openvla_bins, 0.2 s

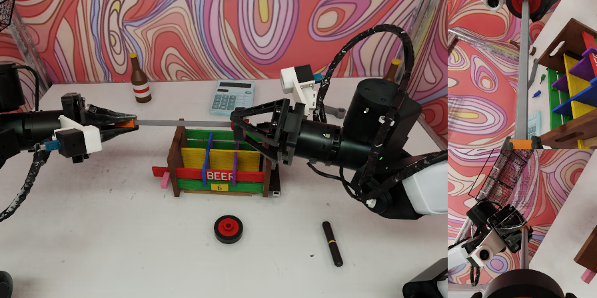R 26 -37 454, -95 -23 23, 16 31 94, 54. L -158 -44 488, 95 -12 30, 2 95 30, 14. Camera 495, -3 -74 -68

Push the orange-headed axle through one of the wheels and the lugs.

125 128 128 128 128 128 35 128 128 128 128 128 128 0
